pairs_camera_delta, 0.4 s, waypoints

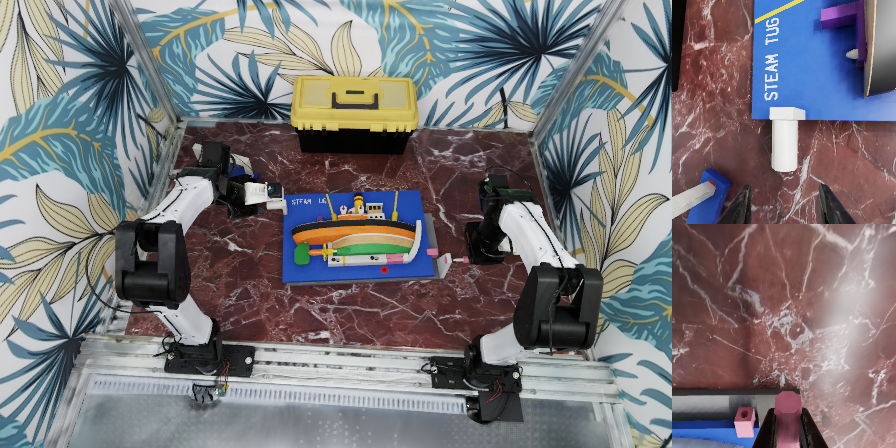R 332 82 978, -1 50 87, 4 87 -50, 14. L -193 -54 1036, 45 13 88, 5 98 -17, 43. Camera 979, 1 -50 -87

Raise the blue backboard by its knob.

R: position x=+0 y=+0 z=+0 grip=-14 | L: position x=+15 y=+2 z=+26 rotation rx=+0.0 ry=+2.3 rz=+0.3 grip=+1
